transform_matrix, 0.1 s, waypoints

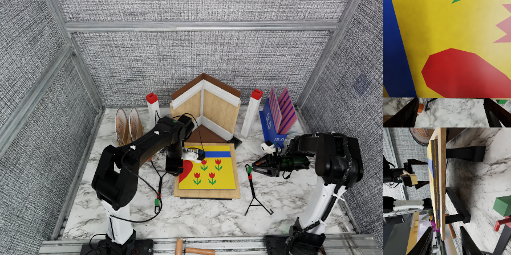R 283 -205 102, 4 97 -26, 0 -26 -97, 35. L 296 125 110, 1 1 -100, -100 1 -1, 84. Camera -151 66 873, 65 -1 -76, -2 -100 0
right matrix: 0.999 0.003 0.042 0.283 -0.040 -0.259 0.965 -0.205 0.014 -0.966 -0.259 0.102; gripper: 0.035
left matrix: -0.013 -1.000 0.013 0.296 -1.000 0.013 0.005 0.125 -0.006 -0.013 -1.000 0.110; gripper: 0.084

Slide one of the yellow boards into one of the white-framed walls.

right matrix: 0.999 -0.021 0.046 0.282 -0.049 -0.231 0.972 -0.203 -0.010 -0.973 -0.231 0.110; gripper: 0.036
left matrix: -0.013 -1.000 0.014 0.296 -1.000 0.013 0.001 0.124 -0.001 -0.014 -1.000 0.110
